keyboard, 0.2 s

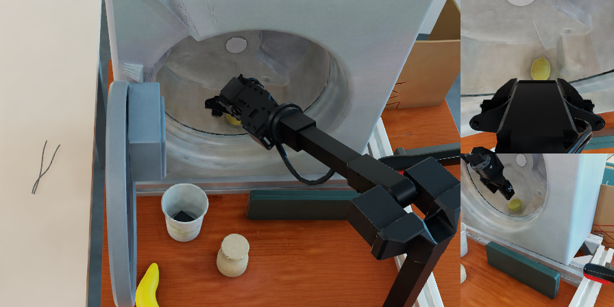R 69 682 571, -1 83 56, 100 6 -6, 50. Camera 842, 7 81 58, 100 -9 0

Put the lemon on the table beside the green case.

> f1 w10 e3 l2 x1
